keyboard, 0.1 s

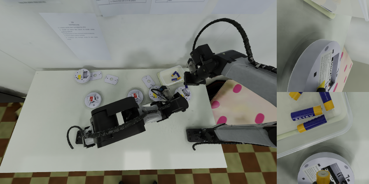R 285 528 242, -3 99 10, 100 4 -1, 13. L 261 580 179, 66 49 56, 40 -87 29, 0. Camera 627, 1 94 34, 100 -1 0

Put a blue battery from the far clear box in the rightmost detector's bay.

R> d4 f4 s5 q4 l1 x13 L> r2
